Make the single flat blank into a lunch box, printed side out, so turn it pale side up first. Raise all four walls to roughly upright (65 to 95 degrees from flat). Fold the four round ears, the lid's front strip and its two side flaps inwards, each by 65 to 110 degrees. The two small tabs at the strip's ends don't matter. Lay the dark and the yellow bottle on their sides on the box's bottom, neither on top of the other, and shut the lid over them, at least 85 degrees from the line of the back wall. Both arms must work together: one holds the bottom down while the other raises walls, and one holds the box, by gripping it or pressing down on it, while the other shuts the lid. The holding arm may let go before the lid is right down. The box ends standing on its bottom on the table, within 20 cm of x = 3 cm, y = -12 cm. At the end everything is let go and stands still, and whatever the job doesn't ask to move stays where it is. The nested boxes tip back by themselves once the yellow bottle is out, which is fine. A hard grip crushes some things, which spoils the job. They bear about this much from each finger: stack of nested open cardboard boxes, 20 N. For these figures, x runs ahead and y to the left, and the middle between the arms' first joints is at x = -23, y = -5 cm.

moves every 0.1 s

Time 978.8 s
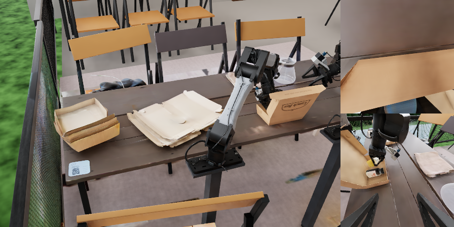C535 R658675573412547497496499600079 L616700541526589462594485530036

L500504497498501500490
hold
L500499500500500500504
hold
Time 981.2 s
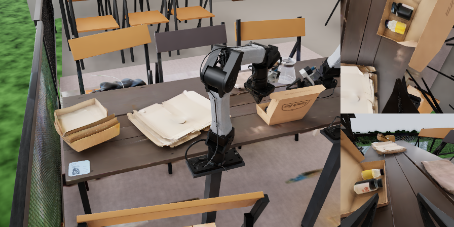C535 R640688569403525494494500600079 L589668512519595526559510420000

R498509502499501504500 L534470480549528499500
R499509501499501504500 L546470484549526496500
R499508499499500504500 L558482499545523495500
R499507499498500503500 L564492512541519495500
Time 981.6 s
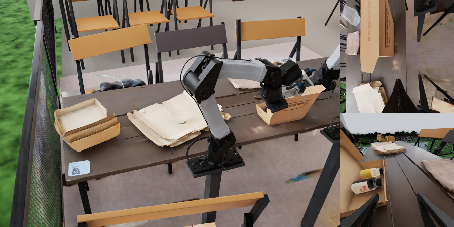C535 R640690569403523494494501600079 L602667499532581549524543413000

R499507499 L564497529528509493500
R499507499 L565497536517502491500
R501506501501500500500 L553492534510497489500
R502505503502500499500 L543487529507496489500
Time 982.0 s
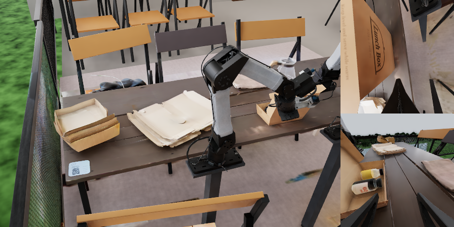C535 R640690569403522494494502600079 L616676504532577555515553416000

R502505503 L528479523507495488500
R501505502 L519478518506496489500
R500505502 L513478515506496490500
R500505502 L511478514506496490500
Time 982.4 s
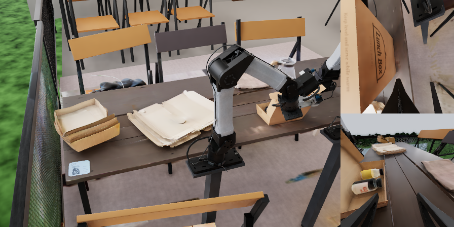C535 R640690569403522494494501600079 L619676506533576555516553417000

R500505502 L511478514506496490500
R500505502 L511478514506496491500
R500505502 L510480512506497492500
R500504502 L507484509504498494500
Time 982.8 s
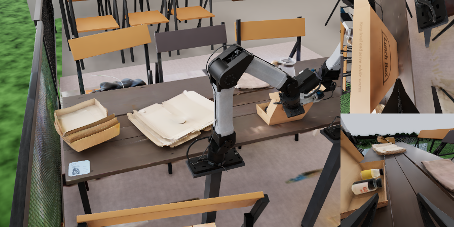C535 R640690569403521494494502600079 L621673508536572559521555419000

R501504502 L503491505503498496500
R501504502 L500495502
R501504502 L500497500
R500504502503500499500 L499499499
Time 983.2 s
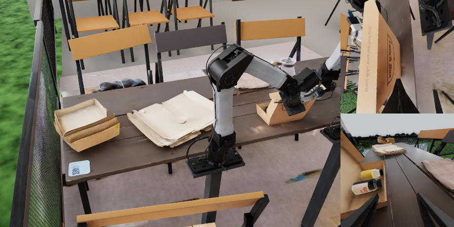C535 R640690569402521494494503600079 L622671510537570561523556421000

R500504502503500498500
R500504501503500498500 L499501498
R501504501 L499502498
R501503501503500498500 L499502498
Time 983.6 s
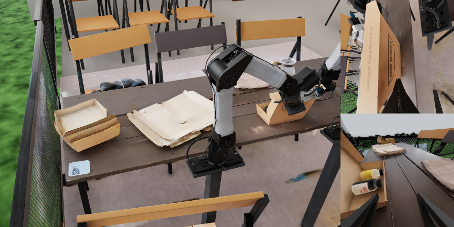C535 R640690569402521494494503600079 L622670510538570561524556421000

R501504500 L499503498
R501504500 L499503498
R501503500 L499503499
R500503500 L499503499
R500503500 L499503499
R501503500 L499502499
R501503500 L498502499
R501503500 L498502499
R501503499 L499502499
R501503499 L497497507496503500500
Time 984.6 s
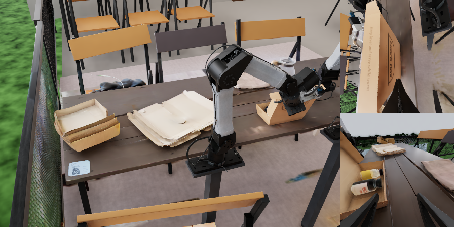C535 R640690570402521494494502600079 L622670510538570561524556421000

R501503499 L496491514492506500500
R500503499 L495486520489507497500
R500503499 L499481520489508493500
R501503499 L502486520487509491500
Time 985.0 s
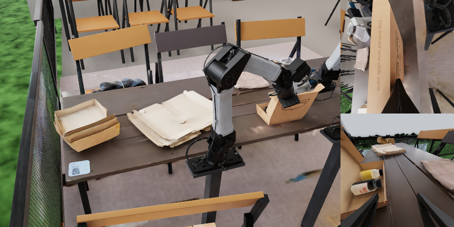C535 R640690570402521494495502600079 L618668517540574554526547416000

R501503500 L502495522485510492500
R501503500 L500501527484509491500
R501503499 L500505528483508491500
R501503499 L500510525483508491500
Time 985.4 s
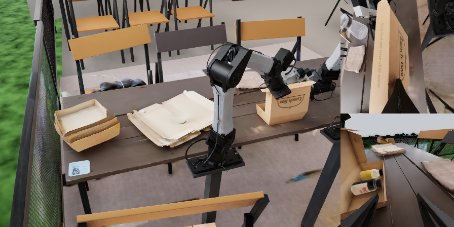C535 R640690570402521494495502600079 L614669529546578542530532410000

R501503499 L501511524483507491500
R500503499501500499500 L502511521485507492500
R500502498 L502512518487506492500
R500493499499500500500 L503510512490506494500
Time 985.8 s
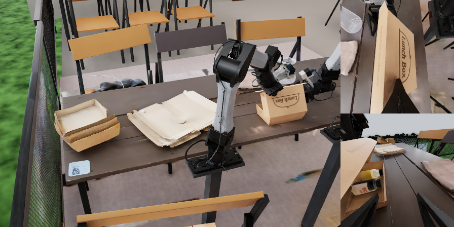C535 R640690570402521494495503600079 L612673537551580531532516407000

R500484501498500501500 L503507509493505495500
R499482504 L505503506495505496500
R499479505499501500500 L505501505496504496500
R497484512497502497500 L505501505496504497500
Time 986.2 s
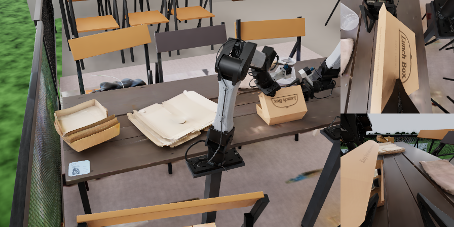C535 R640689572403523495494500600079 L611675539553581527531511406000

R495490521496502494500 L505502504496504497500
R507495532494503490500 L505504505495504496500
R519496538493505486500 L504506504494505496500
R536491534491506484500 L503511507490505494500
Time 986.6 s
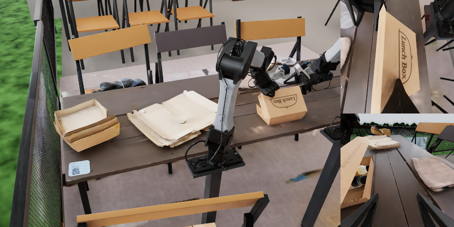C535 R642688584407536498497497600079 L611677540555581523531506405000

R548485524490507483500 L502516509487505493500
R547475514492507485500 L501524512484504492500
R540469507495507488500 L501528512482504492500
R522474497495504494500 L503527510485504493500
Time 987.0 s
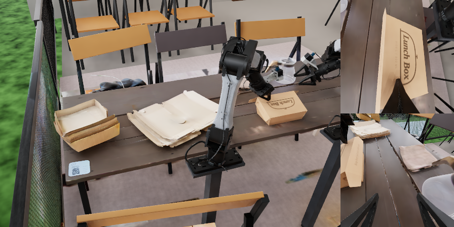C535 R657684595414551506505496600079 L609685545558581512533490406000

R508476495497503499500 L504524508490504493500
R498482493497501503500 L504519502494504494500
R494488492495501505500 L505516501497504495500
R494488492495501505500 L504512500499504496500
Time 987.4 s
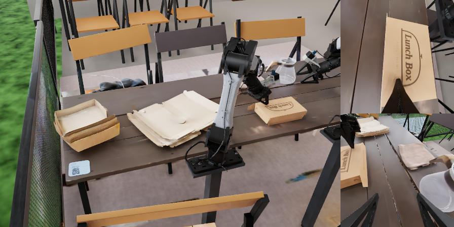C535 R659683595416553507505496600079 L609691547559580507532484407000

R495488492495502505500 L503511497498504497500
R496487492495502505500 L500511493497504498500
R496488492495502505500 L499511491495504499500
R495487492496502505500 L496490490495504500500
